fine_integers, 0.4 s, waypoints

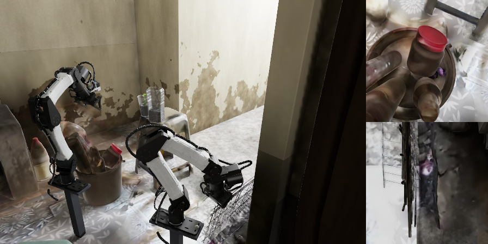R 147 -435 386, 42 -1 -91, -38 -91 -17, 55. L 275 350 661, 51 2 -86, 2 -100 -1, 94. Camera -665 -637 1107, 84 39 -39, 42 -91 0
14741,-43456,38626,-29181,6318,-6519,5534,27549,34980,66054,-30117,-291,-8232,9400

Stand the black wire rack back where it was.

14153,-41470,39074,-28647,5659,-5926,5576,27543,34979,66063,-30118,-297,-8237,9400
